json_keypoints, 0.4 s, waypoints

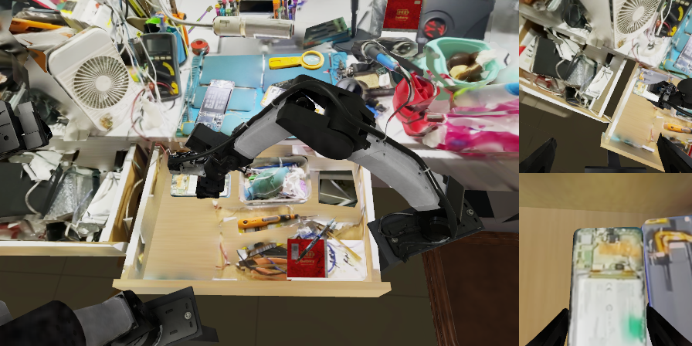R 331 135 -108, 19 51 -84, 94 -34 0, 69. L 276 353 305, 49 1 -87, 1 -100 -1, 92. Camera -110 69 714, 45 -10 -89, -32 -94 -6
{"right": {"points": [307.8, 73.9, -6.9, 288.7, 150.2, -107.9, 372.3, 119.7, -107.4]}, "left": {"points": [217.5, 351.8, 409.7, 276.6, 296.8, 304.8, 275.9, 408.6, 305.4]}}

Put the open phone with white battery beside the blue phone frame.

{"right": {"points": [307.8, 74.2, -6.0, 292.5, 149.5, -107.3, 371.4, 120.1, -106.1]}, "left": {"points": [217.5, 351.8, 409.8, 276.7, 296.8, 304.9, 275.9, 408.6, 305.5]}}
